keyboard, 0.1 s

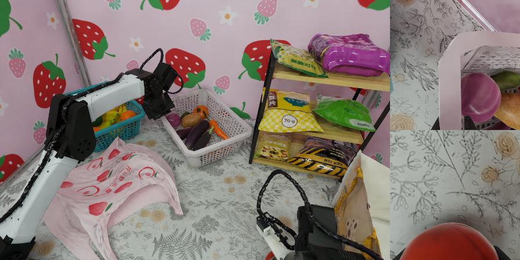R 197 585 222, -3 92 39, 88 -16 44, 71. L -131 520 733, -2 83 55, 87 -26 43, 18. Camera 615, 0 63 78, 100 0 0

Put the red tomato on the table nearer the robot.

R> z14 L> x5
